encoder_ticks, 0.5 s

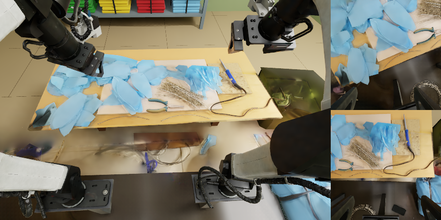R joints -12 77 99 -84 -6 -10, 275 -269 321, 46 1 -89, 0 -100 -1, 94. L joints -10 79 87 -77 1 14, 283 173 260, 35 -9 -93, -40 -91 -6, 81. Camera -108 -19 586, 59 -5 -81, -6 -100 2
1914,2924,3170,1087,1977,1929,94,1929,2942,3032,1173,2064,2204,81

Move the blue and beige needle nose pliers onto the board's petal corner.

1914,2924,3170,1087,1977,1929,94,1806,3023,3013,1230,2041,2267,74
